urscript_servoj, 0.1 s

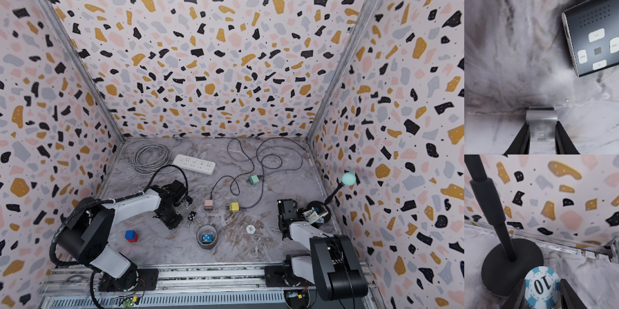R joints 4 70 13 -5 65 62, 192 -447 75, 25 -91 -35, -96 -27 2, 38. L joints -31 92 49 -48 1 11, 208 177 20, -2 0 -100, -67 -74 1, 27. Camera -135 -52 887, 65 -4 -76, -3 -100 3
servoj([0.0633, 1.2195, 0.2251, -0.0788, 1.1344, 1.0837]) # right
rq_move(154) # right
servoj([-0.5458, 1.6088, 0.8502, -0.8313, 0.0104, 0.1932]) # left
rq_move(184) # left

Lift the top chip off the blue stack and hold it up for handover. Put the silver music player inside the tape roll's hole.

servoj([0.1174, 1.0977, 0.2831, -0.2583, 1.1321, 1.0774]) # right
rq_move(166) # right
servoj([-0.5696, 1.5551, 0.9397, -0.9720, 0.0090, 0.1765]) # left
rq_move(195) # left
